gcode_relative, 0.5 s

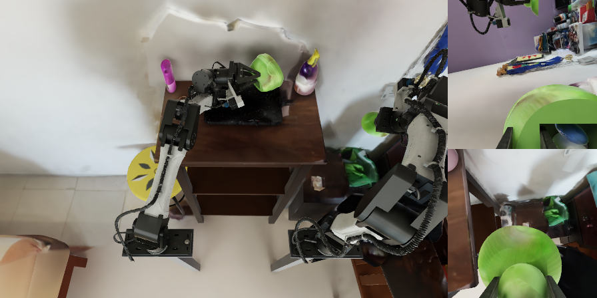R 317 -422 173, 54 -9 -84, -18 -98 0, 39. L 506 -59 164, -13 -98 15, 24 -18 -95, 22. Camera -124 32 844, 46 2 -89, 1 -100 -2

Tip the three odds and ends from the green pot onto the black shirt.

T1 G91 G1 X0.0 Y0.0 Z0.0 A0.0 B0.0 C0.0 S0.0
T2 G91 G1 X2.0 Y-0.2 Z0.2 A0.0 B0.0 C0.3 S0.0
